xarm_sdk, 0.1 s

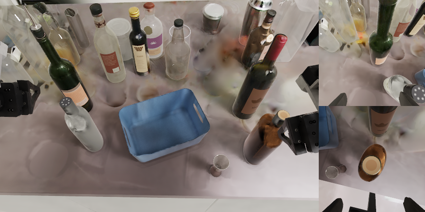R 216 -273 252, 42 11 -90, 22 -97 -2, 80. L 295 328 289, 72 -2 -69, -3 -100 0, 70. Camera 3 0 701, 52 4 -85, 1 -100 -4
right.set_servo_cartesian([216.1, -272.5, 252.1, -179.0, -25.8, 12.5])
right.set_gripper_position(737)
left.set_servo_cartesian([295.3, 327.6, 289.4, -179.6, -46.0, -2.2])
left.set_gripper_position(644)

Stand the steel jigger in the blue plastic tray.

right.set_servo_cartesian([189.1, -214.3, 217.5, -179.4, -28.5, 18.8])
right.set_gripper_position(673)
left.set_servo_cartesian([331.2, 313.2, 323.9, -179.1, -67.3, -1.8])
left.set_gripper_position(568)
